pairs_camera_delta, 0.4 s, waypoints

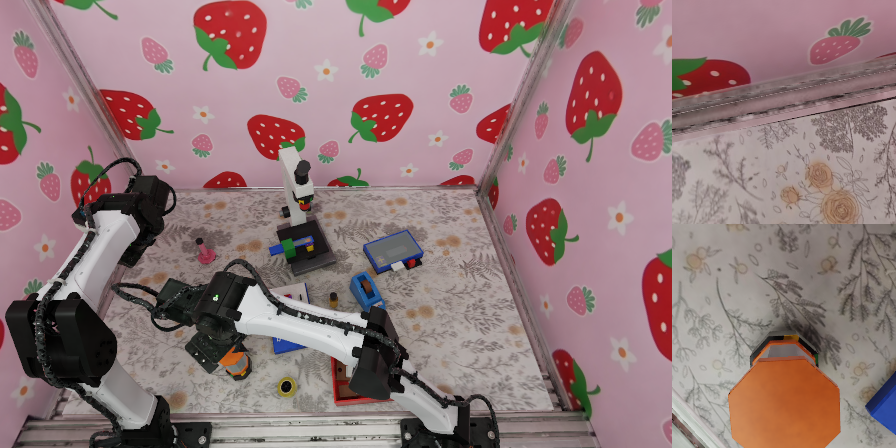R -223 237 728, -22 49 85, 61 -61 51, 84. L -493 64 818, -68 35 64, 20 -75 62, 42. Camera 884, -1 -64 -77

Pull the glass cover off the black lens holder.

R: position x=+6 y=+8 z=-1 rotation rx=-1.4 ry=+0.6 rz=-2.3 grip=-1 | L: position x=+0 y=+0 z=+0 grip=+1
